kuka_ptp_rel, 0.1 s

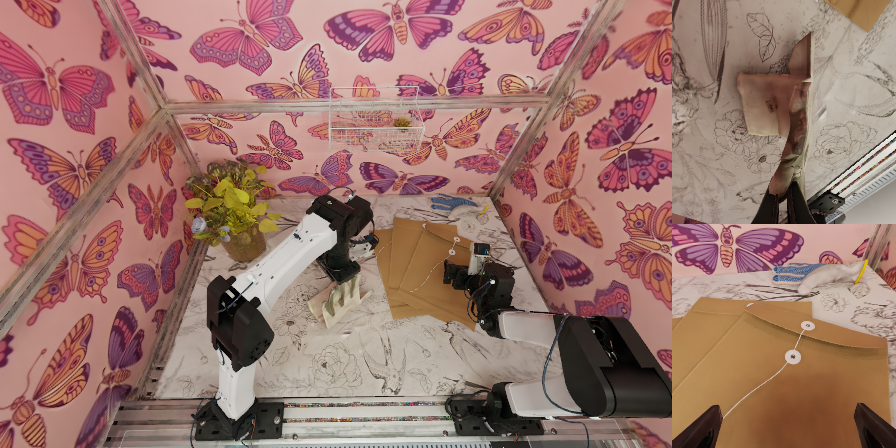R joints -2 87 21 40 2 2, 377 -319 76, 90 -6 -43, -8 -100 -4, 95. L joints -40 113 114 -91 2 15, 280 67 182, -2 -2 -100, -82 -58 3, 8. Camera -51 66 800, 64 0 -77, -1 -100 -1

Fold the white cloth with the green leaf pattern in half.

L: PTP_REL {A1 2.02, A2 1.53, A3 0.55, A4 0.48, A5 0.76, A6 1.87}
L: GRIP(0.0)
